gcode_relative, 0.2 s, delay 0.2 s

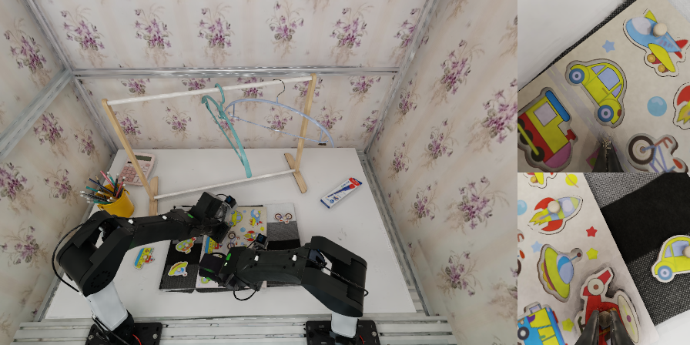R 176 -56 45, 45 -21 -87, -44 -90 -1, 12. L 329 47 30, 41 -35 -85, -63 -77 1, 0. Camera -134 -65 875, 65 -1 -76, -1 -100 1

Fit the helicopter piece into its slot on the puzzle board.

T1 G91 G1 X-0.2 Y-0.5 Z-1.3 A-0.2 B0.0 C0.1 S0.0
